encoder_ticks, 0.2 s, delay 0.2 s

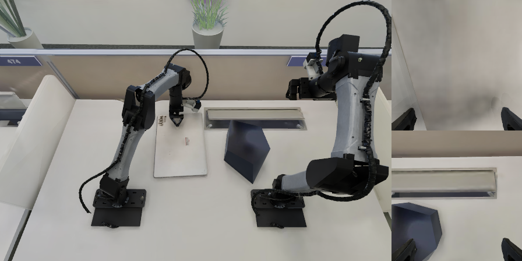R joints -12 78 98 -83 -5 -11, 280 -353 305, 45 0 -89, 0 -100 0, 93. L joints -26 146 129 -87 6 60, 378 102 26, -27 1 -96, -96 -7 26, 93. Camera -179 8 831, 52 0 -86, 0 -100 0
1911,2938,3160,1099,1989,1927,93,1749,3707,3515,1054,2117,2733,93

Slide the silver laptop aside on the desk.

1911,2938,3160,1099,1989,1927,93,1740,3670,3446,1076,2135,2728,93
